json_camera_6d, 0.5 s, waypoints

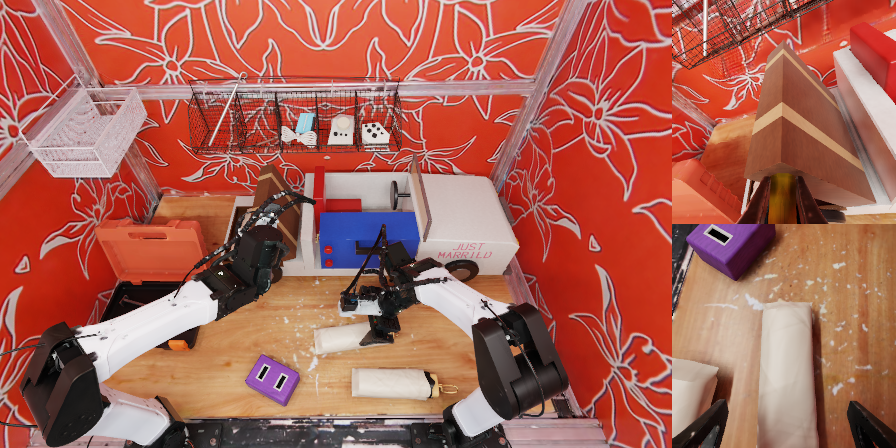R 60 240 832, -59 59 55, -14 -74 65, 87. L -176 17 811, -14 -49 86, 93 24 29, 18. Camera 874, -1 -65 -76
{"right": {"position": [0.060, 0.240, 0.832], "rotation": [-0.797, -0.305, -0.522, -0.142, -0.745, 0.652], "gripper": 0.087}, "left": {"position": [-0.176, 0.017, 0.811], "rotation": [0.351, -0.837, -0.419, 0.926, 0.244, 0.288], "gripper": 0.018}}

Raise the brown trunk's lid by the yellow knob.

{"right": {"position": [0.060, 0.240, 0.832], "rotation": [-0.798, -0.304, -0.521, -0.142, -0.745, 0.652], "gripper": 0.087}, "left": {"position": [-0.126, 0.022, 0.811], "rotation": [0.685, -0.701, -0.195, 0.657, 0.480, 0.581], "gripper": 0.012}}
